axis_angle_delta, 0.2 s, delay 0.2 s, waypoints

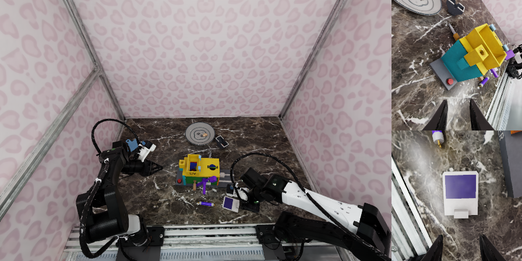R 118 -156 67, 7 25 -97, 95 -32 -1, 41. L 252 233 166, 24 -79 -57, -58 -59 56, 29. Camera -140 64 874, 66 -1 -75, -2 -100 0

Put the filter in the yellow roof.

right position: 1.5 1.5 -2.0; rotation: 0.69 -0.70 -0.20 4.9; gripper: 4.2
left position: 0.0 0.0 0.0; rotation: -0.65 0.62 0.44 0.4; gripper: 3.0
